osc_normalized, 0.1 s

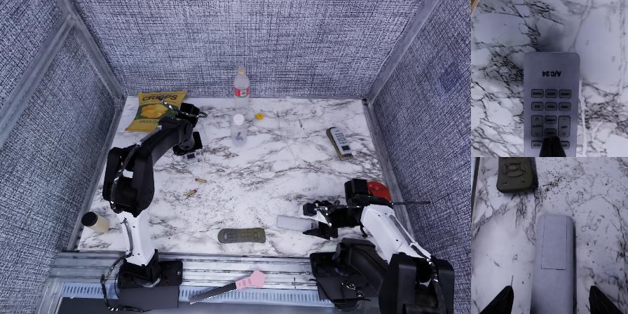R 129 -208 52, 13 70 -71, 99 -17 1, 64. L 439 194 60, 30 7 -95, 22 -98 0, 0. Camera -100 20 882, 51 0 -86, -5 -100 -3

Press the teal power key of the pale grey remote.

[0.000, 0.000, 0.000, 0.000, 0.000, 0.000, -0.39, 0.000, -0.001, -0.002, 0.000, 0.000, 0.000, 1.00]
